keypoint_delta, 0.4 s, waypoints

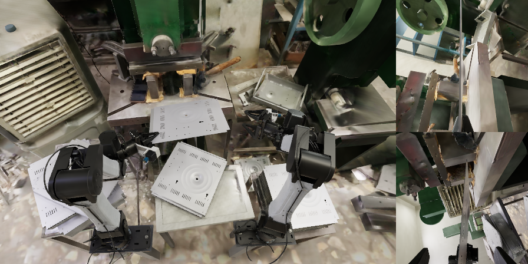R 208 745 548, -80 17 58, 0 96 -28, 65. L -156 747 470, 78 13 61, 12 93 -34, 2. Camera 880, 1 84 54, 100 -1 0

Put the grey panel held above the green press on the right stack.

R500499503499493500501503503 L490489508514469489516475478
